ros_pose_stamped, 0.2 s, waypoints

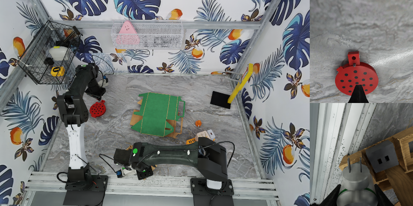R 54 22 86, 2 -1 -100, 94 35 1, 48. L 470 331 71, -2 0 -100, -35 -94 0, 0. Camera -116 -43 903, 56 3 -83, 3 -100 -1
right_pose: {position: {x: 0.0541, y: 0.0216, z: 0.0865}, orientation: {x: 0.569, y: 0.822, z: 0.001, w: 0.010}}
right_gripper: {position: 0.0479}
left_pose: {position: {x: 0.4696, y: 0.3312, z: 0.0715}, orientation: {x: 0.984, y: -0.176, z: -0.010, w: 0.000}}
left_gripper: {position: 0.0000}

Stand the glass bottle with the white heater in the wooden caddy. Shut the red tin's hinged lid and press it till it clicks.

right_pose: {position: {x: 0.0487, y: 0.0196, z: 0.0875}, orientation: {x: 0.413, y: 0.911, z: -0.005, w: 0.005}}
right_gripper: {position: 0.0384}
left_pose: {position: {x: 0.4695, y: 0.3315, z: 0.0720}, orientation: {x: 0.984, y: -0.175, z: -0.010, w: -0.002}}
